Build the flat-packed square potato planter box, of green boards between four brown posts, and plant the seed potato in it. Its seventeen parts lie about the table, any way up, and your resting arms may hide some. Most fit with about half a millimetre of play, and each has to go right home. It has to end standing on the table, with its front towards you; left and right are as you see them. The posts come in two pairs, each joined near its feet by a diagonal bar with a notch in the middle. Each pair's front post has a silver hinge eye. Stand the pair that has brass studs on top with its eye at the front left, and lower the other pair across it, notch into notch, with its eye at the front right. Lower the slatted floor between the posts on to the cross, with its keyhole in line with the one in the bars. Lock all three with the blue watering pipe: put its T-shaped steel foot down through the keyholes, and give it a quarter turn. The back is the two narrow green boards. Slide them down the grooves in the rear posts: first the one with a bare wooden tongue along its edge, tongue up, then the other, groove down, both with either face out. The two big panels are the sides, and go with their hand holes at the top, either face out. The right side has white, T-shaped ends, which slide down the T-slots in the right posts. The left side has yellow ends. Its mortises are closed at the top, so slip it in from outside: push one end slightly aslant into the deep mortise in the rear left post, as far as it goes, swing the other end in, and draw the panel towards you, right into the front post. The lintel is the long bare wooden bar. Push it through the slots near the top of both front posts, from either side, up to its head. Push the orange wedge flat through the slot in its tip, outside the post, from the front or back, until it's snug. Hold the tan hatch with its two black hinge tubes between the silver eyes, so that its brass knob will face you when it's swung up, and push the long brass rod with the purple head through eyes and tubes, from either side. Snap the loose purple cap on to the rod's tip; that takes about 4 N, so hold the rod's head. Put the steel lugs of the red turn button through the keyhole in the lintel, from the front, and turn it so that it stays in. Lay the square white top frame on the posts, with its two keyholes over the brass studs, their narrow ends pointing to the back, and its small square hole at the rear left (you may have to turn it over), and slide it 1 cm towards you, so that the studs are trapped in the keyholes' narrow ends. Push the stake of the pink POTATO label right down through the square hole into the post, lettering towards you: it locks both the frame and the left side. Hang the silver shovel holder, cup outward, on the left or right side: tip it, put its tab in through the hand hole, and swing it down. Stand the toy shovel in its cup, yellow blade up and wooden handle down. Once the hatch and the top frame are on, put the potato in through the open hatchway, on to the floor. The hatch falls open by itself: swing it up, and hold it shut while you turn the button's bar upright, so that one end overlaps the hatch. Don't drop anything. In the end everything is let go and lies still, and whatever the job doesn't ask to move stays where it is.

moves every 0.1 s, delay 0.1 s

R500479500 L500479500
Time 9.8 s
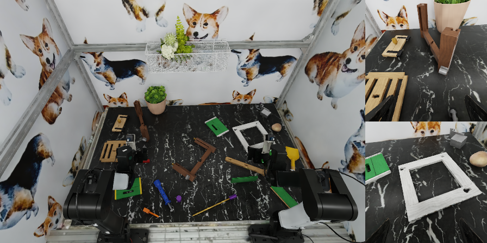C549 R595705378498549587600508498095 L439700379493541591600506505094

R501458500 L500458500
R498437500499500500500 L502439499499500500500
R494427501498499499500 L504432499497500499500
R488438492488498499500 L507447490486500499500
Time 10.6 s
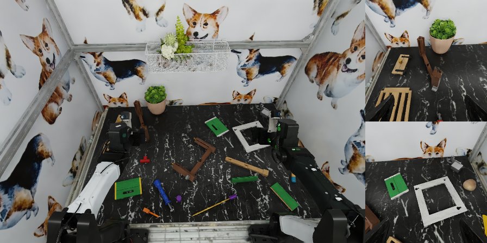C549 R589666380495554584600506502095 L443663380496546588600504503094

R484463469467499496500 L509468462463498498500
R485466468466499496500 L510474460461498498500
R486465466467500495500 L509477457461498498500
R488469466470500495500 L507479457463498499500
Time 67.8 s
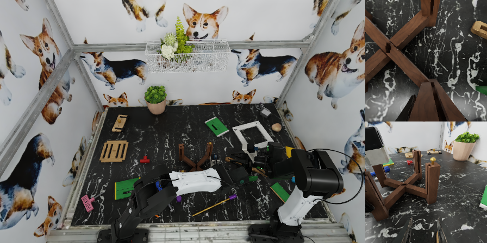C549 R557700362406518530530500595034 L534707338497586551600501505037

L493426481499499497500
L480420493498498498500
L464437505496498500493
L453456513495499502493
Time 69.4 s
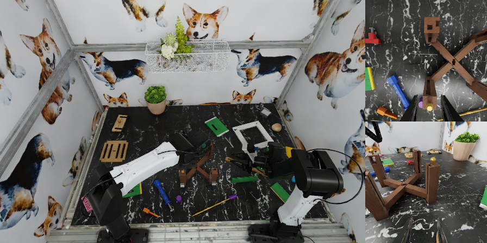C549 R557700362406518530530500595034 L498681347494593536600503508029

L466500517496505496500
L473498514498504497500
L475498514498505497500
L475499514498506496500
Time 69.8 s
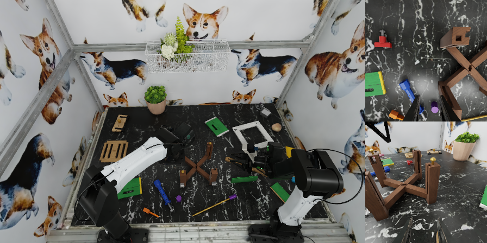C549 R557700362406518530530500595034 L487683351495595531600503508026

L468502517497505496500
L472500514498504497500
L475500514499505497500
L475501514498506496500
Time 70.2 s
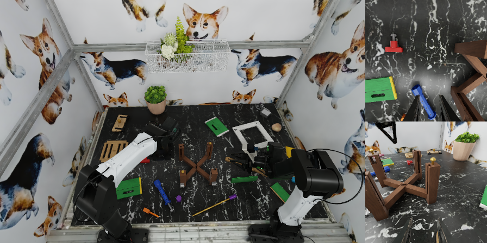C549 R557700362406518530530500595034 L477686356495597526600503508026

L467504517497505496500
L473503515498504497500
L475506515498506498500
L475510515497506498500
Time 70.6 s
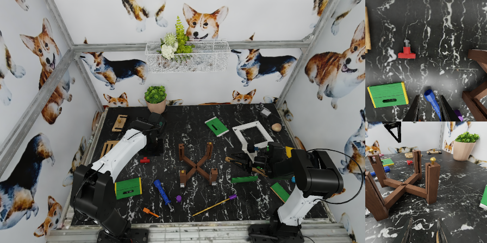C549 R557700362406518530530500595034 L466687360497597523600502508026

L468513519496505498500
L473509517497504498500
L475508517498505497500
L475505520499506497500
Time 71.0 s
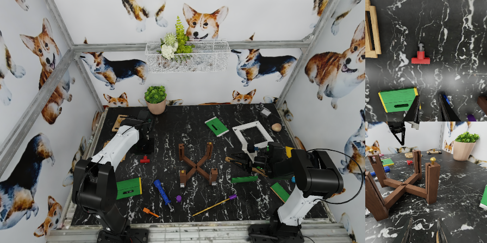C549 R557700362406518530530500595034 L455692364496599516600503507026

L468506525499505497500
L474503522500504498500
L475504521499505498500
L474505521499505497500
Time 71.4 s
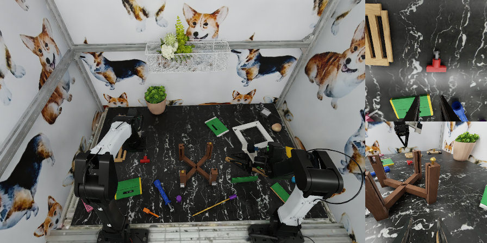C549 R557700362406518530530500595034 L445696368497599512600502506026

L467507523498504497500
L472506517498503498500
L473507516498504498500
L473507516497505498500
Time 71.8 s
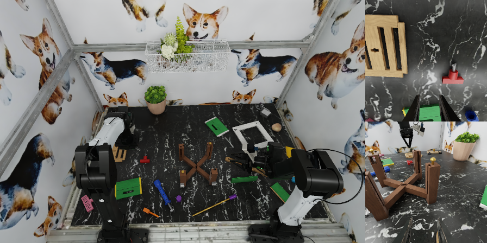C549 R557700362406518530530500595034 L435699374498600509600502505026

L468508519497504497500
L471507515497503498500
L476506511497503498500
L482504508497503498500
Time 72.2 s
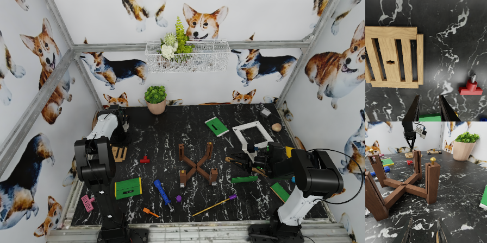C549 R557700362406518530530500595034 L425703379498600506600502504026

L483503509498503498500
L484504507498502498500
L486503505498502498500
L489502505498502498500
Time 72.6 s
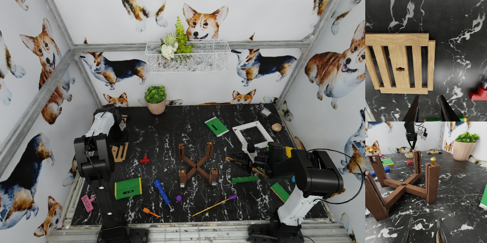C549 R557700362406518530530500595034 L420705382498600503600502502026

L491501504498502498500
L491501504
L491501503
L490501503
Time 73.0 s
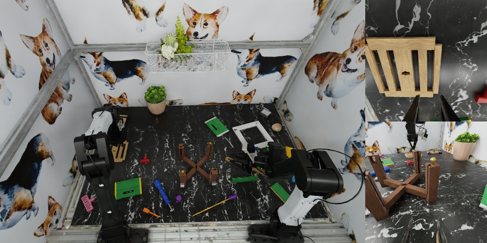C549 R557700362406518530530500595034 L417706383498600502600502501026

L492500503
L495499502
L497499501
L498499501
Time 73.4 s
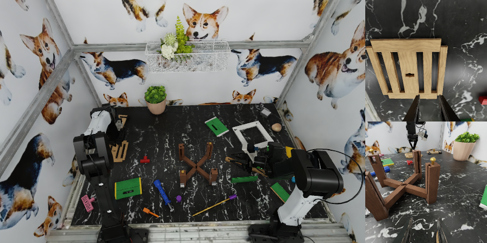C549 R557700362406518530530500595034 L415707384498600501600502501026

L499499501
L498499501
L499499501
hold
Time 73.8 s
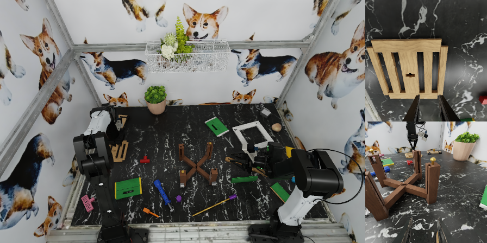C549 R557700362406518530530500595034 L415707384499600501600501501026

hold
hold
hold
hold
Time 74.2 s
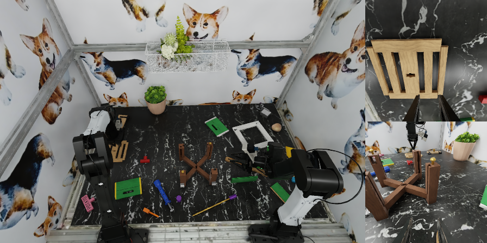C549 R557700362406518530530500595034 L415706384500600501600500501026

hold
L500508500
L500515500499500500500
L500521500
L500520499
L501518498
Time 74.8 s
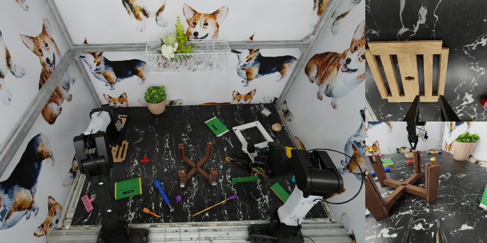C549 R557700362406518530530500595034 L415709384500600500600500501026

L500514500
L500514500
L500514500
L500515500
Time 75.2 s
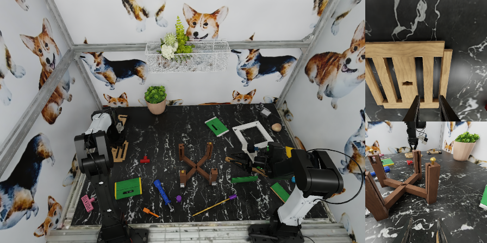C549 R557700362406518530530500595034 L415713384500600500600500501026

L500515499
L500514499
L501511499
L500508500
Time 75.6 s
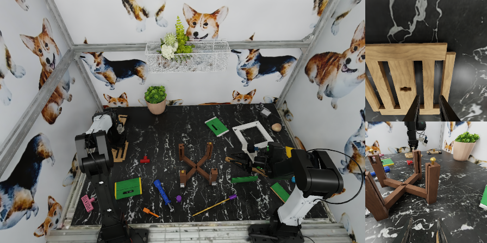C549 R557700362406518530530500595034 L415715384500600500600500501026

L501506499
L501506499
L501506498
L501506498
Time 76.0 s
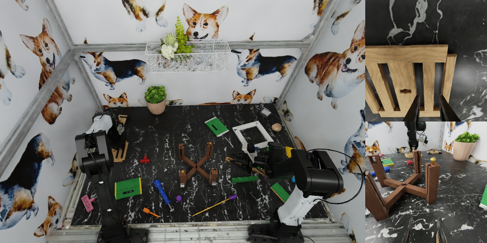C549 R557699362406518530530500595034 L415716384500600501600500501026

L501505498
L500502500
hold
hold
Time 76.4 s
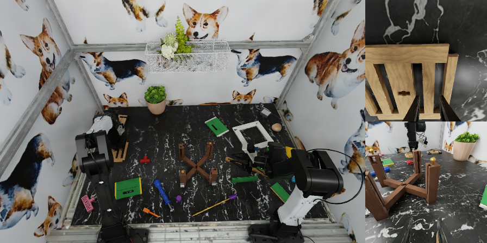C549 R557699362406518530530500595034 L415717384500600500600500501026

hold
L500503499
L500506500
L500509500
L500509500
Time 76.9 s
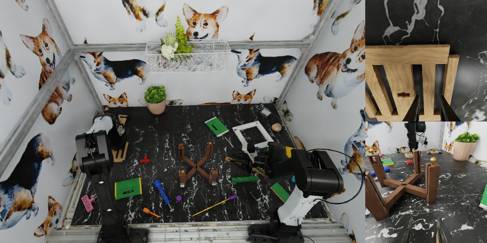C549 R557699362406518530530500595034 L415718384500600500600500501026

L500506500
L500503501
hold
hold
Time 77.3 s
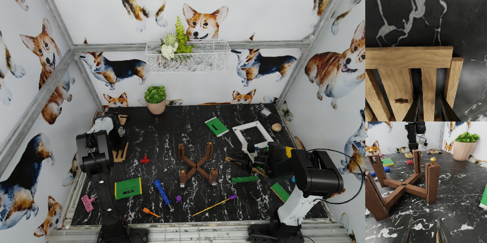C549 R557699362406518530530500595034 L415720384500600500600500501026

hold
hold
L500500500500500500475
L500500500500500500475
